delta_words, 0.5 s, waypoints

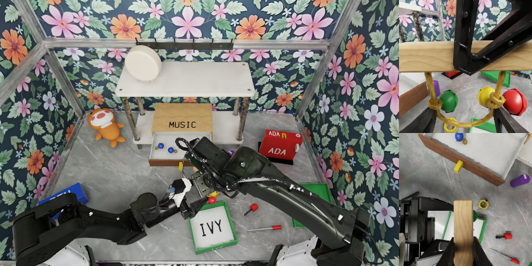R 19 621 339, -25 88 42, 87 1 50, 20. L 11 689 340, 87 -2 49, 49 1 -87, 68. Camera 883, 1 76 65, 100 -1 0

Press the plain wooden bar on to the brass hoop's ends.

R right 1 up 4 away 2 tipaway 1 close 20 L left 1 down 6 tipnear 1 tipleft 1 close 11
